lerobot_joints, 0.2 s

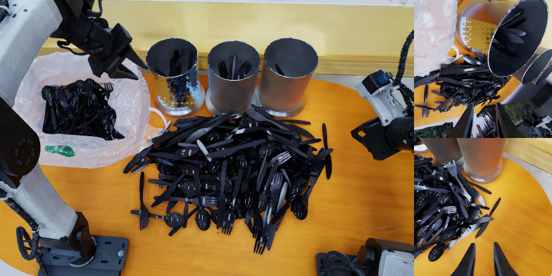R joints -4 59 53 -54 -19 -30, 254 -274 187, 49 29 -82, 51 -86 0, 22. L joints -3 103 101 -77 31 -41, 361 203 220, 12 -51 -85, 54 -68 49, 28. Camera -67 0 729, 46 7 -88, 8 -100 -3
{"right_j1.pos": -4.3, "right_j2.pos": 58.9, "right_j3.pos": 53.0, "right_j4.pos": -54.2, "right_j5.pos": -19.0, "right_j6.pos": -29.6, "right_grip.pos": 24, "left_j1.pos": -3.1, "left_j2.pos": 103.3, "left_j3.pos": 100.8, "left_j4.pos": -77.4, "left_j5.pos": 30.5, "left_j6.pos": -40.9, "left_grip.pos": 30}

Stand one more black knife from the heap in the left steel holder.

{"right_j1.pos": -4.3, "right_j2.pos": 58.9, "right_j3.pos": 53.0, "right_j4.pos": -54.2, "right_j5.pos": -19.0, "right_j6.pos": -29.6, "right_grip.pos": 24, "left_j1.pos": -1.5, "left_j2.pos": 90.4, "left_j3.pos": 86.6, "left_j4.pos": -69.1, "left_j5.pos": 24.1, "left_j6.pos": -18.8, "left_grip.pos": 29}
